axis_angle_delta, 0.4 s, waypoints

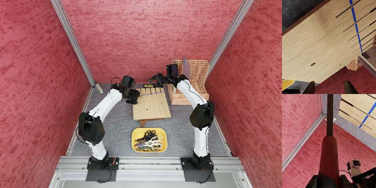R 492 -8 278, 30 84 -45, -80 -3 -59, 29. L 374 80 210, 28 -49 -82, 84 -29 46, 43. Camera -121 62 885, 63 0 -77, 0 -100 0

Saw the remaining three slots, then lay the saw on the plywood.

right gripper: 0.0
left position: 4.6 -2.5 11.1; rotation: -0.99 -0.16 0.03 23.5; gripper: 6.4
